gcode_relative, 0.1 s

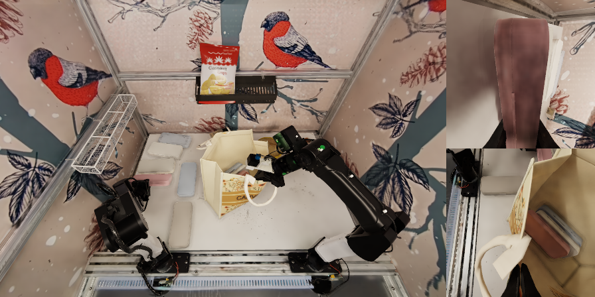R 219 -59 300, 4 64 -77, 100 -3 3, 4. L 341 451 57, 83 1 -56, 56 1 83, 27. Camera -124 58 887, 64 1 -77, 0 -100 -1

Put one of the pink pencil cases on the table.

T1 G91 G1 X0.0 Y0.0 Z0.0 A0.0 B0.0 C0.0 S0.0
T2 G91 G1 X0.0 Y0.0 Z0.0 A0.0 B0.0 C0.0 S66.1
